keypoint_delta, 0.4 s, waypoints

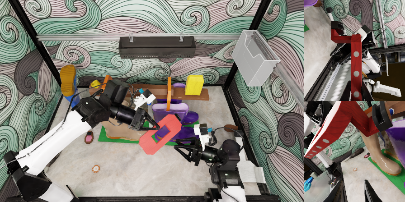R 93 629 302, -94 -1 33, 28 48 83, 35. L 6 527 319, 90 38 -21, 26 -86 -43, 14. Camera 888, -1 77 64, 100 1 0

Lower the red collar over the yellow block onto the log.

R497509505522439535514469525 L500501499496511508503487496
